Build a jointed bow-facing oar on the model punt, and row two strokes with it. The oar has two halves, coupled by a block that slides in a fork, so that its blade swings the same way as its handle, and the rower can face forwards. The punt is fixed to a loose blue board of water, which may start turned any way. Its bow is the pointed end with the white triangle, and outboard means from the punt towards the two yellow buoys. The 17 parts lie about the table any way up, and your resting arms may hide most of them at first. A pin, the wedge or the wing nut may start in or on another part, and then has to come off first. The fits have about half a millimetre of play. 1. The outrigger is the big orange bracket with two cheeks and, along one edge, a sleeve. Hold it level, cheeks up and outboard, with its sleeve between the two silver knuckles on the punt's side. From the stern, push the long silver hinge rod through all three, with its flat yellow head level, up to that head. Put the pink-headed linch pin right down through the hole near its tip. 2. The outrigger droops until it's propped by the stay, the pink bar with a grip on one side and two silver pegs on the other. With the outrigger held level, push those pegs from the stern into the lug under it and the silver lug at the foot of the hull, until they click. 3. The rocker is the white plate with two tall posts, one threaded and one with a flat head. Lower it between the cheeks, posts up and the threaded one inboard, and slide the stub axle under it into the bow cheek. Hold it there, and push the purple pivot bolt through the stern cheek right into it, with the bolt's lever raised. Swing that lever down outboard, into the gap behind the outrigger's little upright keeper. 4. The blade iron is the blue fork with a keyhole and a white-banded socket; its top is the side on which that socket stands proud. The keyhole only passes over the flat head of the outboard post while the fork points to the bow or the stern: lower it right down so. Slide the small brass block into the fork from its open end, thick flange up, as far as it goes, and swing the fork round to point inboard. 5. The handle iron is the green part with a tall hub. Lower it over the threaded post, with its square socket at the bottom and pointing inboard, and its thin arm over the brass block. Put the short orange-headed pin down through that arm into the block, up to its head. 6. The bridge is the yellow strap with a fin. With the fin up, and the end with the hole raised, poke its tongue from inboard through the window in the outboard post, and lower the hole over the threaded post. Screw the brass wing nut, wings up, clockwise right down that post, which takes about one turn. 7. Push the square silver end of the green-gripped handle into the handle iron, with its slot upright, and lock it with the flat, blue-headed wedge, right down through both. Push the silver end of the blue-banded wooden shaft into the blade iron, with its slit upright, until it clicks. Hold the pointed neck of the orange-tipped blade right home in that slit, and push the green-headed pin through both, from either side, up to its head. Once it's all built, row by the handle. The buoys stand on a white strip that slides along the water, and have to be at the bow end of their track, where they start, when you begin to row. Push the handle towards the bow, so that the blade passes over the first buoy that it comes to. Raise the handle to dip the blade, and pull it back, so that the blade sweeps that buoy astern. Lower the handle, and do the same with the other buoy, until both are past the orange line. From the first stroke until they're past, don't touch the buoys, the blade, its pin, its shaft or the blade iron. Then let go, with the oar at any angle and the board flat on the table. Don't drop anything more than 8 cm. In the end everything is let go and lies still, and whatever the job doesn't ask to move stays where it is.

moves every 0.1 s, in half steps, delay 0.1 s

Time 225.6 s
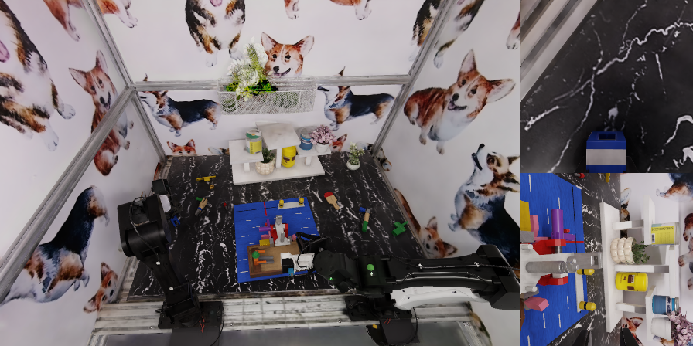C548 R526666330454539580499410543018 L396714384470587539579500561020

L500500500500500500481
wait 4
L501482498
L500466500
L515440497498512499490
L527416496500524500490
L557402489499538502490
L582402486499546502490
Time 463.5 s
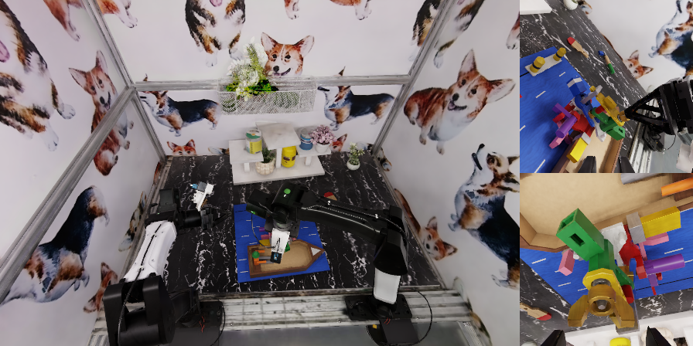C548 R514672340508596528404500527050 L471657348591527531540433438016

R504502488492542507500 L468470436511504549500
R500504491491548509500 L473468431512504549500
R498506495492552511500 L481468424515506549500
R497506496492554511500 L489470422515506549500
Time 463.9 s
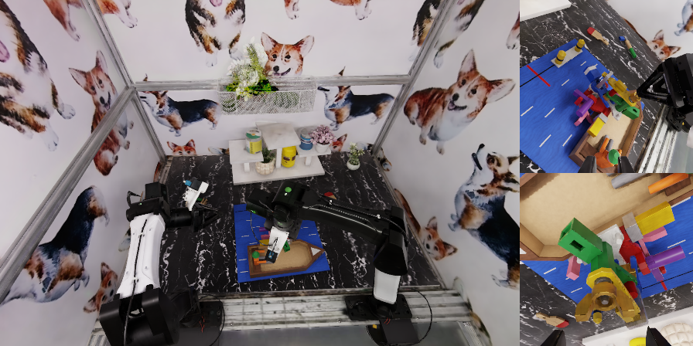C548 R515672338508597524411496545050 L466650341583544535555452431016

R499508497490556511475 L501480421513506548500
R497506496490556511475 L507486422513506548500
R496506495490556511487 L516494427515506549500
R496506495490556511500 L518498435516506547500
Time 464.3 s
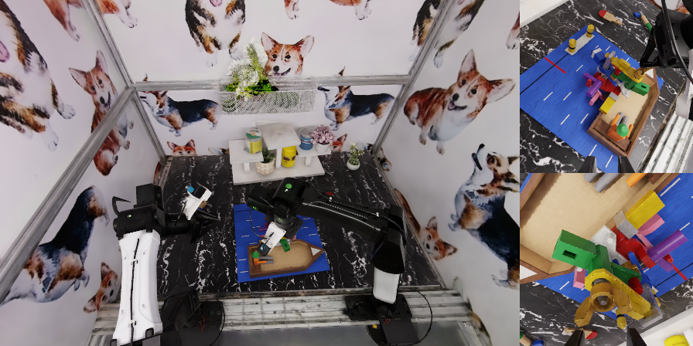C548 R515672339507598520426492567026 L467645330572558538560476424016

R496506495490556511500 L516504443516502547500
R496508495488558510500 L512504456519496546500
R496508495488558510500 L507500470522492543500
R495506497488558510500 L501498485526486541500
